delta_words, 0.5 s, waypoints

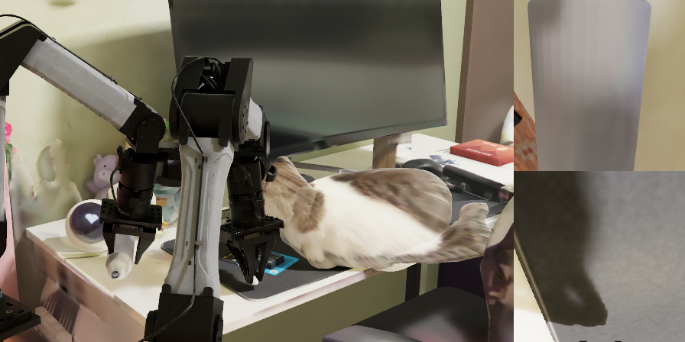R -5 549 1151, 9 99 -12, 84 -1 54, 15. L -228 533 1194, -21 97 13, 97 19 14, 40. Camera 578, 0 30 95, 100 0 0

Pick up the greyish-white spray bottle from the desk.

R left 1 down 12 near 8 tipnear 2 open 22 L right 4 down 13 near 2 tipnear 1 ccw 1 close 5
